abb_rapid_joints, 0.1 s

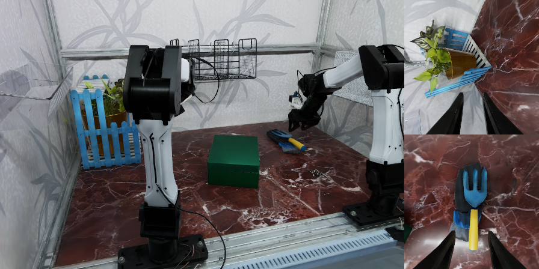R joints -2 106 74 -30 -3 -3, 445 -313 93, 47 2 -88, 3 -100 -1, 54. L joints -20 89 73 -36 -36 45, 410 258 228, 69 37 -62, -46 -43 -78, 35. Camera -469 337 530, 88 -23 -40, -26 -97 0
T_ROB_R: MoveAbsJ [-1.5,105.8,73.9,-30.1,-2.8,-2.7], vmax, fine, tool0;
T_ROB_R: g_MoveTo 53.7;
T_ROB_L: MoveAbsJ [-19.8,88.7,73.5,-35.7,-35.6,44.6], vmax, fine, tool0;
T_ROB_L: g_MoveTo 35.2;

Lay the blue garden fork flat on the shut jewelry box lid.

T_ROB_R: MoveAbsJ [-1.6,107.1,74.0,-29.9,-2.3,-2.8], vmax, fine, tool0;
T_ROB_R: g_MoveTo 54.7;
T_ROB_L: MoveAbsJ [-16.5,94.5,80.4,-41.8,-35.8,46.2], vmax, fine, tool0;
T_ROB_L: g_MoveTo 34.9;
